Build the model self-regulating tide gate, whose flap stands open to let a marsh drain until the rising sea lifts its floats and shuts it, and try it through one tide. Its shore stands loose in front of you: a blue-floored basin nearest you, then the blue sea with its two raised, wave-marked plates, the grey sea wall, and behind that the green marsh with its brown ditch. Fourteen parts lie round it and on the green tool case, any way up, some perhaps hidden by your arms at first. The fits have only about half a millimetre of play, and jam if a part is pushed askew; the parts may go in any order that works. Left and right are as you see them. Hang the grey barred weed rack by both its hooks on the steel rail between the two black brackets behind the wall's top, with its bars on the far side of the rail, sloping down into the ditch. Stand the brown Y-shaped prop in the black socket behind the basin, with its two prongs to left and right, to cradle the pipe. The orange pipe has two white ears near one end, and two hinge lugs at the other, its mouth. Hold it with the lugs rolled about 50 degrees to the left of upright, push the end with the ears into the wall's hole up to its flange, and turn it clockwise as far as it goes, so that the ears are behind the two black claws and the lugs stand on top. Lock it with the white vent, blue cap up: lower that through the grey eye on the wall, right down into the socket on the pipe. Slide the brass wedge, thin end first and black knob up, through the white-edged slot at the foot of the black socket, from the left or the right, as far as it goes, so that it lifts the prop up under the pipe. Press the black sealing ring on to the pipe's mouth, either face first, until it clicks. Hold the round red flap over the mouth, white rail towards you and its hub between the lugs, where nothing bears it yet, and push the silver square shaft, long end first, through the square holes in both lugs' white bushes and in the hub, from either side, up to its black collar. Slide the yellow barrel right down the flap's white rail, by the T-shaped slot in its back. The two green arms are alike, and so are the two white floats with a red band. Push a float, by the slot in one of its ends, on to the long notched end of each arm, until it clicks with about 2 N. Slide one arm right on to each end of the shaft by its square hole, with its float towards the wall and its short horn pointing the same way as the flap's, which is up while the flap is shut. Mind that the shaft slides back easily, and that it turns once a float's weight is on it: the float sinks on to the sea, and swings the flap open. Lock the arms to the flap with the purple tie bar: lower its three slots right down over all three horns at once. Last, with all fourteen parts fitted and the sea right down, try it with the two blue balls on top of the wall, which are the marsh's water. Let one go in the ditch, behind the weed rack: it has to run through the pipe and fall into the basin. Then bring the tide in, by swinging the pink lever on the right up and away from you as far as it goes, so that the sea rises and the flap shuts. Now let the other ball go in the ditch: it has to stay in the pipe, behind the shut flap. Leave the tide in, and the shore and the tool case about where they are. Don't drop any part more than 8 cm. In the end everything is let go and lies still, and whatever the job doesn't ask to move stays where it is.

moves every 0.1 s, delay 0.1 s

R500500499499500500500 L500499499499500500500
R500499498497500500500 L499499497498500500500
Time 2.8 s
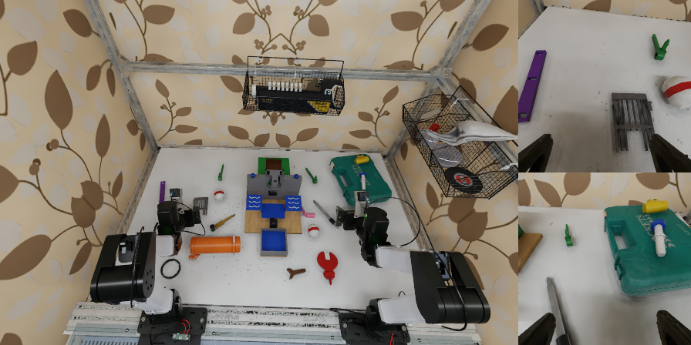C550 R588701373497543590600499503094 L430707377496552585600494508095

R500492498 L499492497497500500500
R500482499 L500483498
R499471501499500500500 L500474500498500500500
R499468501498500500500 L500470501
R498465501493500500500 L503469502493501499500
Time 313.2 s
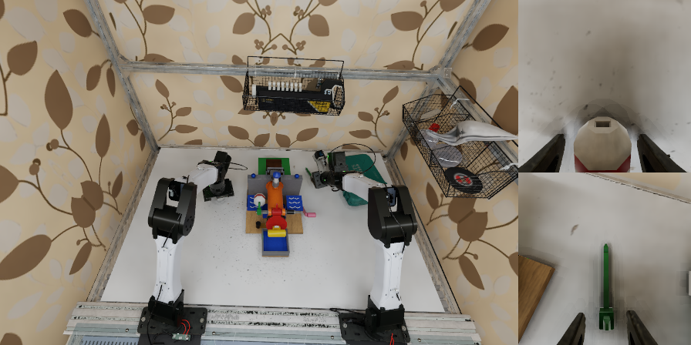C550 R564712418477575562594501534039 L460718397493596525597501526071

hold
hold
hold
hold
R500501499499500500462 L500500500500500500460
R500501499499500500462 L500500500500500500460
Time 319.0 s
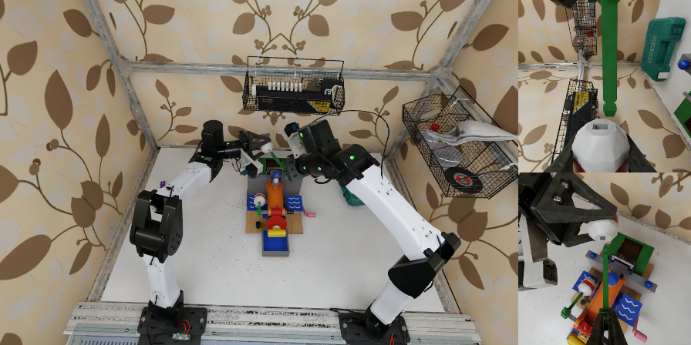C550 R522640372461570560587506549006 L509643398597506525494600498040

R501498500 L500504502
R500499500 L500504502
L500504502
L500504502
L500504502
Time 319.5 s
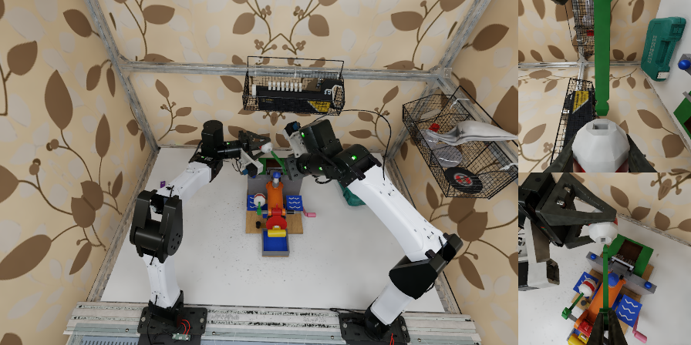C550 R522639372460569560587507549006 L509643398597507525494600498040

L501503501
L502503499
L504502498
R500502500 L505501496
R500502500 L504500497
R500502500 L501499498
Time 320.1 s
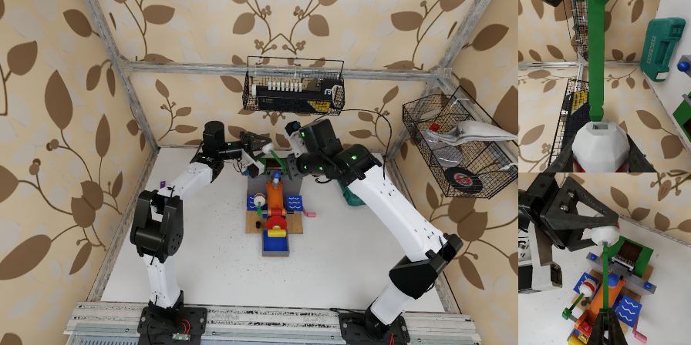C550 R522638372460569561587507549006 L511644398597507525494600497040

R500502500 L499498499
R500502500 L499498499
R500502500 L499498499
R500502500 L499498499
R500502500 L499498499
R500502500 L499498499
R500502500 L499498499
R500502500 L500497499
R500502500 L500497499
R500502500 L500497499
R500502500 L500496499
R500502500 L497495501
R500502500 L495494503
R500502500 L496494503
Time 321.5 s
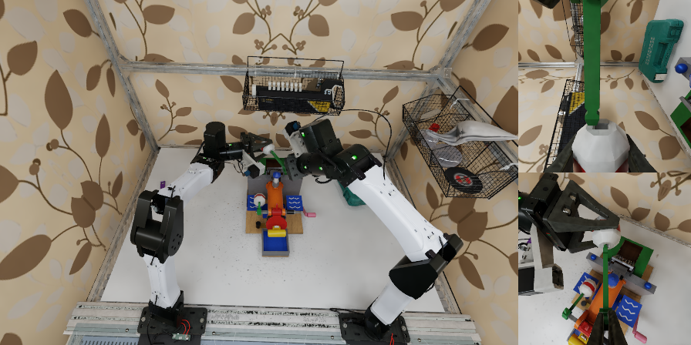C550 R522638372460569561587507549006 L511645398596508525493600496040

R500502500 L498493501
R500502500 L498492501
R500502500 L498492501
L498492501
L498491501
L498492501
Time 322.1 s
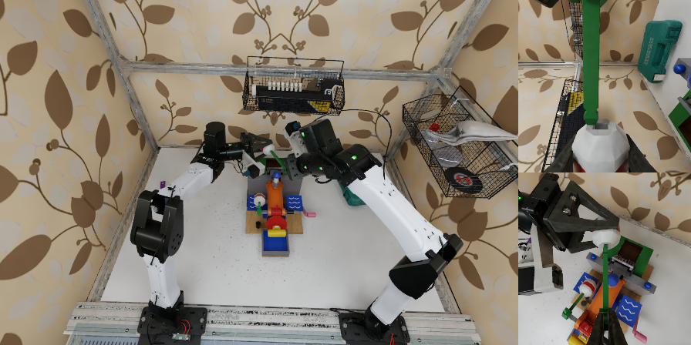C550 R522638372460569561587507549006 L511645398596508525493600495040

L499495501
hold
hold
hold
hold
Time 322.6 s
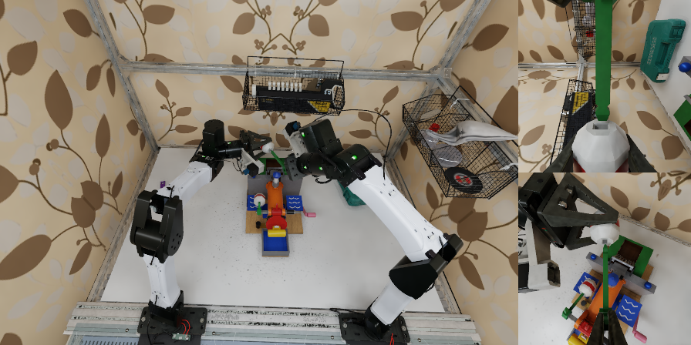C550 R522638372460569561587507549006 L510643398597507525494600497040

L502501500
L503501498
L504501497501499500490
L505501496
L505501495501498500490
L504501494501497500490
L504501492500497500490
L505499491
L504496492
L503497493
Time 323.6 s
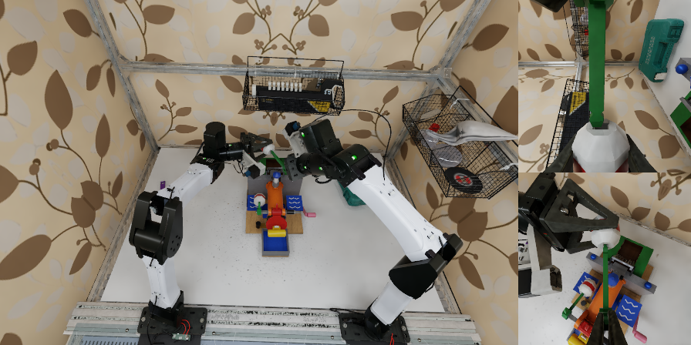C550 R522639372460569560587507549006 L511644397596508526493600496040

L503498494
L503499495
L502498495
L502498495
L502498495
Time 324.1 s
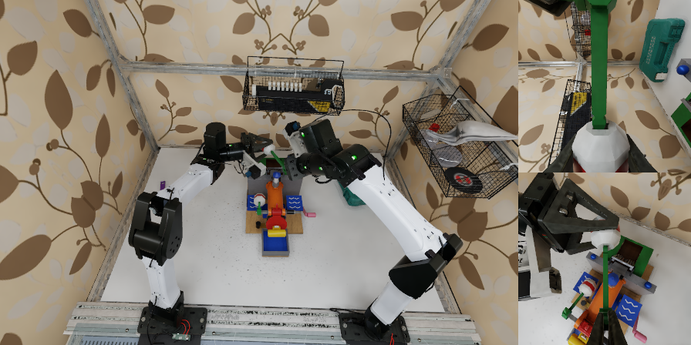C550 R522639372460569560587507549006 L511644397596508527493600496040

L502498496
L502498498
hold
hold
hold
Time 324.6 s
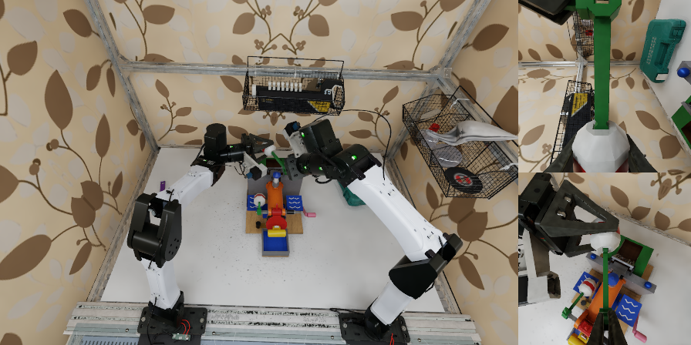C550 R522639372460569560587506549006 L512644396596507528493600496040

L500499499
L501499498
L502499497501499501490
L503499495
L504499493
L505499492
L504499493
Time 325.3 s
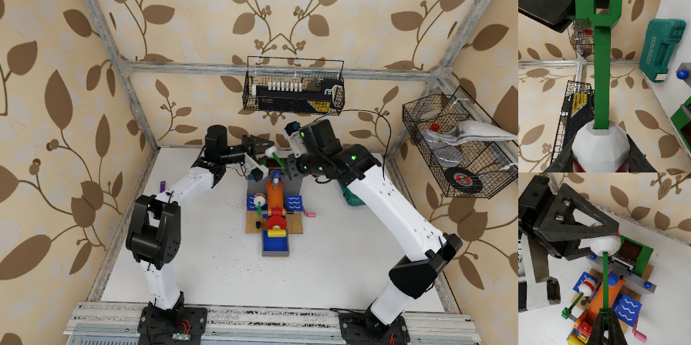C550 R522639372460569560587506549006 L512644394595508529493600496040

L505499492
L506499491
L507499490502503500490
L508498490502503500490
L508498490501504500490
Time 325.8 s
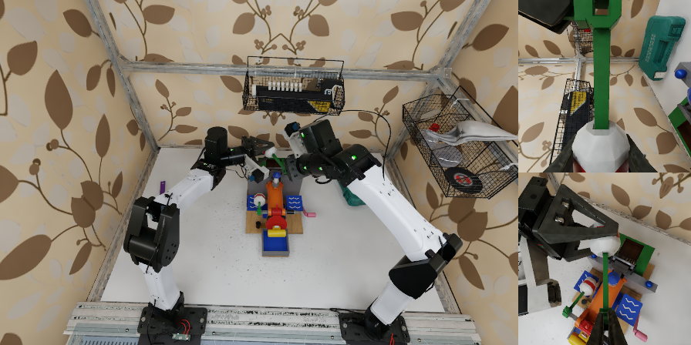C550 R522639372460570560586507550006 L512644394594508532493600496040

R500498502 L508497490501504500490
R500498502 L508497490501504500490
R500498502 L508497490501504500490
R500498501 L508497490501505500490
R500498502 L508497490501505500490
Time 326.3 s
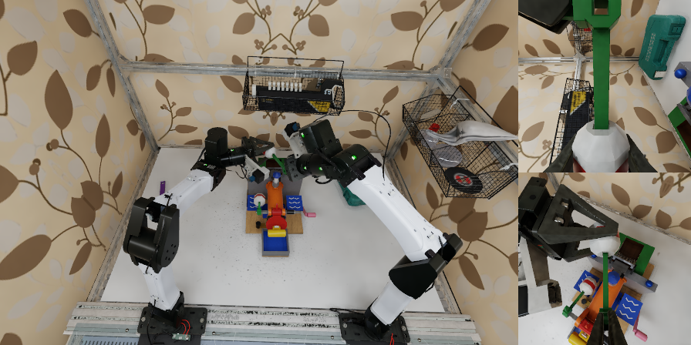C550 R522639371460570559586507550005 L512644394594508532493600496040

R500498502 L508497491501505500490
R500498502 L507497491501505500490
R500498501 L507497491501504500490
R500498501 L507497491501504500490
R500498502 L506497492501504499490
R499498503 L505497493501504499490
R498498503 L504497494501503499490
R497498503 L504497494501503499490
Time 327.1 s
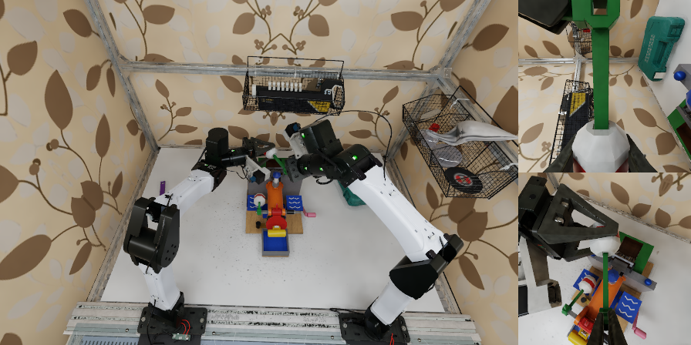C550 R523639371461570559587506550005 L513645393594509532492600496040

R497498503 L504497494501503499490
R498498503 L503497494501503499490
R498498503 L503497494501503499490
R498498503 L503497494501503499490
R497498503 L503497494501503499490
R497498503 L503497494501503499490
R497498504 L503497495501503499490
R497498504 L503497495501503499490
R497498504 L503497495501503499490
R497498504 L502498496501502500490
R497498504 L501499498
R497498504 L499499500
R497498504 L497499502
R497498504 L497498502
R497498504 L497496503
R497498504 L497496503
R497498504 L497496503
R498498503 L497497502
R498498503 L497497502
R498499503 L497497502
R498499503 L497498502
R499500502
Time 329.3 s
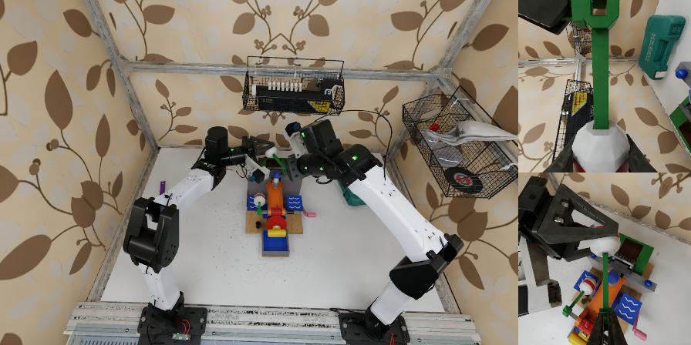C550 R523639371460569560586507550005 L512643394594509532492600497040

hold
R500503500 L501503500
R500503500 L502503500
R500503500 L501503501
R500503500 L501503502
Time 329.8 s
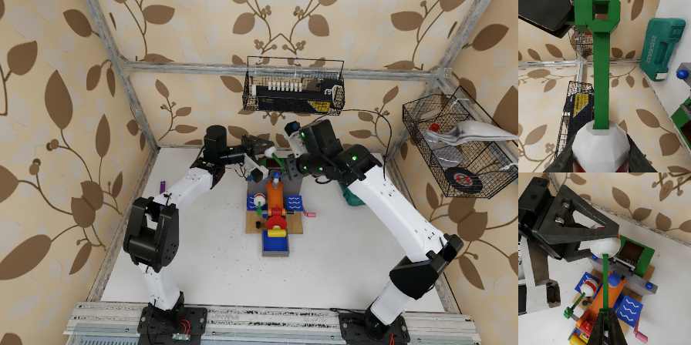C550 R522638371459569560586507550005 L512643393595508529492600497040

R501503500 L500503504
R502505498 L496505509499495500490
R502504498 L496505509499495500490
R502504498 L498504507499495500490
R501504498 L499504505499496500490
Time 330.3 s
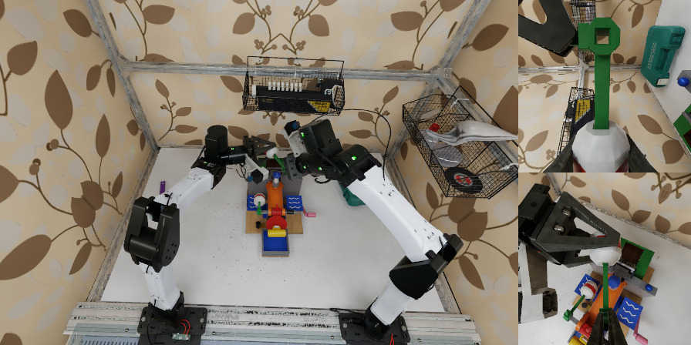C550 R522638372459568561586507550006 L513642391596507526493600498040

R501504497 L500504503499495500490
R501504497 L501504502500495500490
R501504497 L501504500500496500490
R500503497 L500504499499496501490
R499503498 L499503500500496501490
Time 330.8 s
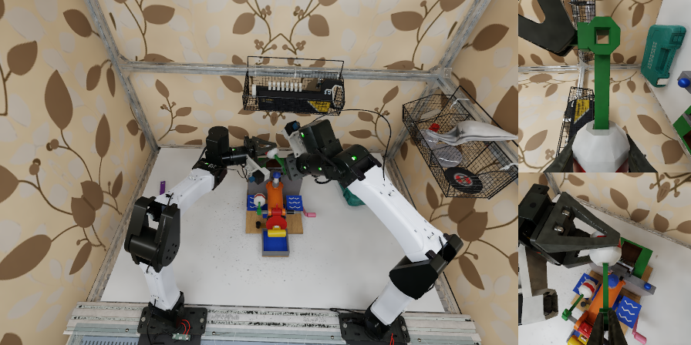C550 R522638372461568561587506549006 L514643391596507526493600498040

R499502498 L499502500500496501490
R499502499 L499502500500496501490
L498501500500496500490
L498501501500496500490
L498499501501496500490
R498497500 L497496502501496500490
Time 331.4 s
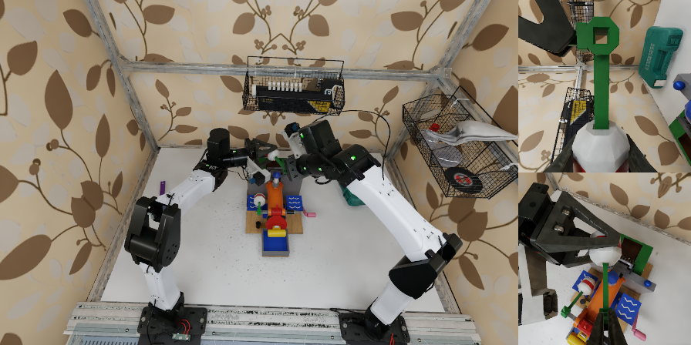C550 R523639372461570560587506549005 L515645391596508526493600496040

R498496500 L497495502502497500490
R499496500 L498495502502497500490
R499496501 L499495501
R500497501 L499496501
R500497501 L499496501
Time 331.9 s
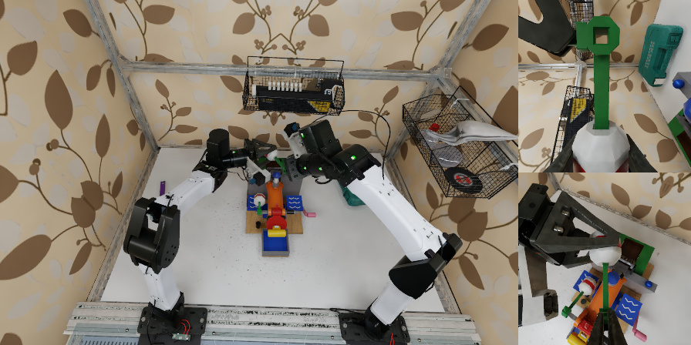C550 R522639372460570560586506550005 L514644391596508528493600496040

R501498501 L500497501
R501498500 L500498500
L500498500
hold
L500499500500501500514
